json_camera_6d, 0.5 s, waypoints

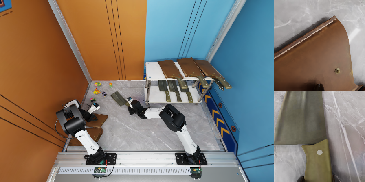R -63 142 1026, -49 -13 86, 79 -48 38, 35. L -337 236 929, 53 50 69, 68 23 -69, 0. Camera 891, -1 -64 -77
{"right": {"position": [-0.063, 0.142, 1.026], "rotation": [-0.364, -0.870, -0.333, 0.793, -0.477, 0.379], "gripper": 0.035}, "left": {"position": [-0.337, 0.236, 0.929], "rotation": [0.507, -0.834, 0.218, 0.682, 0.234, -0.693], "gripper": 0.000}}

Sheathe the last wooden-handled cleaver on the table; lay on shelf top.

{"right": {"position": [-0.060, 0.123, 1.003], "rotation": [-0.337, -0.855, -0.395, 0.793, -0.483, 0.370], "gripper": 0.000}, "left": {"position": [-0.335, 0.256, 0.941], "rotation": [0.534, -0.807, 0.253, 0.673, 0.224, -0.705], "gripper": 0.000}}
